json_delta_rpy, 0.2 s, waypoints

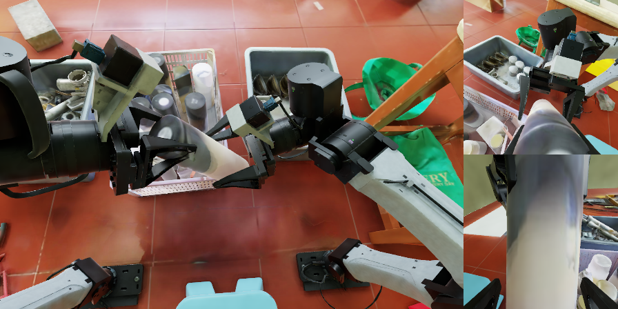R 191 6 355, -25 95 -15, 97 25 -7, 83. L 191 48 436, 28 -85 -45, -87 -43 26, 46. Camera 45 -1 717, 39 -6 -92, -6 -100 4

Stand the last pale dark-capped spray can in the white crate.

{"right": {"position": {"x": 1.2, "y": 0.1, "z": -5.9}, "rotation": {"roll": -0.6, "pitch": 1.1, "yaw": -0.1}, "grip": 0.93}, "left": {"position": {"x": 0.7, "y": -0.6, "z": 21.0}, "rotation": {"roll": -3.2, "pitch": -3.7, "yaw": 0.2}, "grip": 0.02}}
